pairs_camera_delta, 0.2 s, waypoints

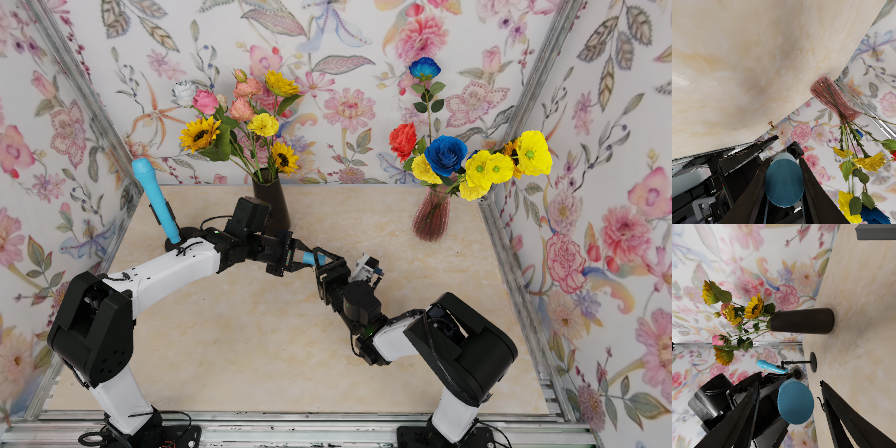R -39 85 853, -50 -65 58, 1 66 75, 65. L -63 81 859, 79 22 58, 21 -97 9, 28. Camera 870, 0 -65 -76

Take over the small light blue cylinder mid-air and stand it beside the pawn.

R: position x=+0 y=+1 z=+1 rotation rx=+0.0 ry=+0.3 rz=+0.3 grip=-40 | L: position x=+0 y=+0 z=+0 grip=-28
